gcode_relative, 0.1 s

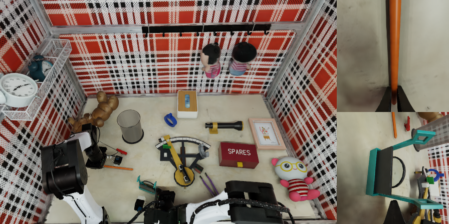R 151 99 55, 79 33 -52, 59 -19 79, 0. L 290 377 13, 0 0 -100, -99 14 0, 7. Camera -124 52 898, 64 0 -77, -1 -100 -1

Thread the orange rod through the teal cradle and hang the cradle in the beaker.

T2 G91 G1 X-2.8 Y-2.0 Z11.2 A0.3 B2.0 C-1.1 S0.0
